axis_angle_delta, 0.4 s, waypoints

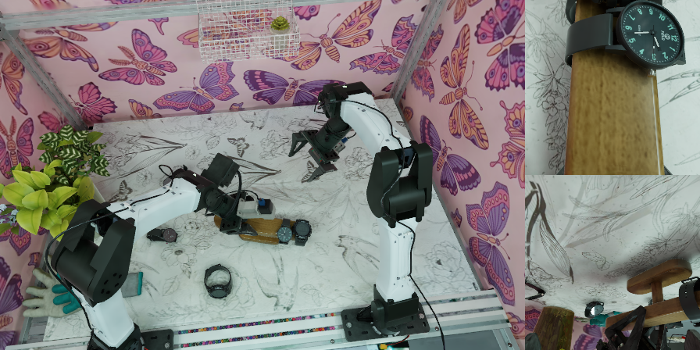R 388 -159 143, -14 54 -83, -90 -43 -12, 89. L 260 -15 78, -14 -60 -79, -97 24 -1, 49. Camera -87 -17 865, 54 -4 -84, -10 -99 -2

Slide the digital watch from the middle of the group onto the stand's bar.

right position: 0.1 -0.5 0.3; rotation: -0.68 -0.54 0.49 1.4; gripper: 8.9
left position: -2.9 -2.5 1.0; rotation: -0.15 0.11 -0.98 19.3; gripper: 4.4
